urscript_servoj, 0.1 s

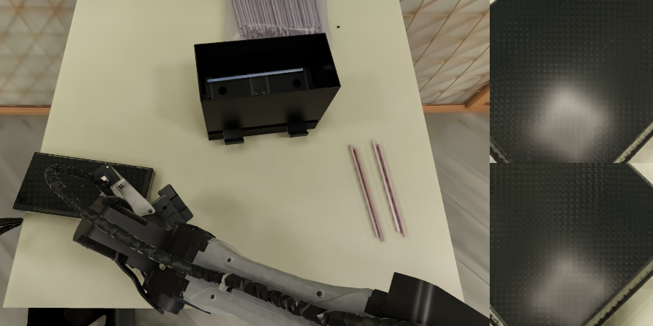R joints 64 111 71 -14 16 21, 250 179 66, 50 38 -78, 62 -79 1, 90. L joints 52 113 77 -67 38 108, 275 409 66, 37 -52 -77, -80 -61 3, 91. Camera 111 28 641, 37 -5 -93, -3 -100 4
servoj([1.1220, 1.9304, 1.2322, -0.2488, 0.2849, 0.3584]) # right
rq_move(8) # right
servoj([0.9021, 1.9735, 1.3449, -1.1664, 0.6633, 1.8868]) # left
rq_move(6) # left

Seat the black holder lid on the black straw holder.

servoj([1.1221, 1.9304, 1.2322, -0.2479, 0.2860, 0.3584]) # right
rq_move(5) # right
servoj([0.9034, 1.9763, 1.3511, -1.1522, 0.6674, 1.8801]) # left
